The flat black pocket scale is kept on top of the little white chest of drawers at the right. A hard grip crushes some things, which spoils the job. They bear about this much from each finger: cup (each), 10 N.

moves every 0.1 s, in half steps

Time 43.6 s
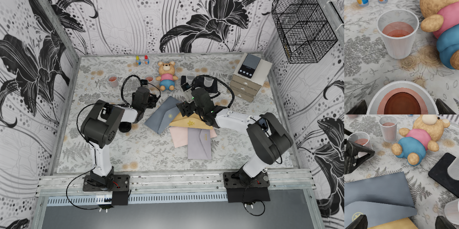C562 R514719392451560563580501561076 L465736413510560580599501487075

L489392457500498500500
R483500505500498500500 L472388449498494501500
R466502512500496500500 L456402447496490502500
R430504525500492500500 L419452440491482504500
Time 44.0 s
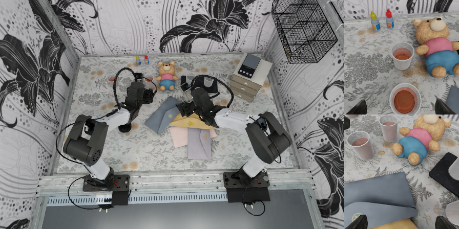C562 R512720392450560563579501561076 L462715407509554584599499489075

R398502536503488501500 L387492436485474506500
R368500542503484501500 L373526433485470506500
R357504546503484501500 L377536438488470503500
R365510545500484500500 L407534452492478501500
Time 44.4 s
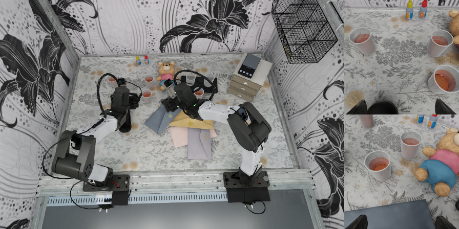C562 R491720399444558559573501568076 L442717398495559581600501505075

R379516537499486498500 L432526465496484502500
R413520525497490497500 L470508484500494500500
R433520517496492495500 L491498495
R464518506496494495500 L503488503
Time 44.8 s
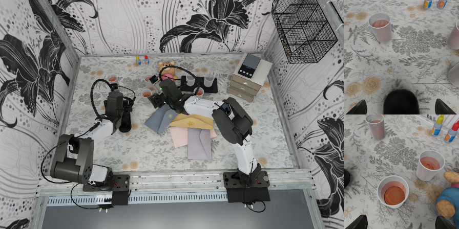C562 R477721404441557557570501571076 L435721394490561578599502511075

R481514501496496495500 L506486504
R492514497496496495500 L505488502
R493510499497496497500 L505488502
R493508499 L505490502
